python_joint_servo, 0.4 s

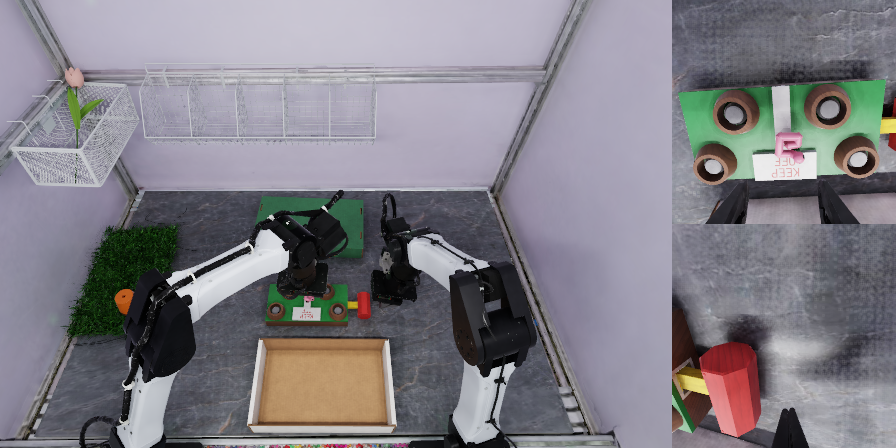R joints 15 108 74 -53 -14 16, 325 -172 31, -2 25 -97, -3 -97 -25, 0. L joints -46 119 107 -69 -9 -40, 323 8 104, 20 0 -98, -9 -100 -1, 44. Camera -128 -54 864, 65 -1 -76, -1 -100 0
right.servo_j([0.269, 1.880, 1.286, -0.928, -0.247, 0.285])
right.gripper.move(0.000)
left.servo_j([-0.802, 2.083, 1.873, -1.209, -0.149, -0.696])
left.gripper.move(0.044)

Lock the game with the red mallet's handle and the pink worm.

left.servo_j([-0.792, 2.123, 1.849, -1.130, -0.137, -0.630])
left.gripper.move(0.043)
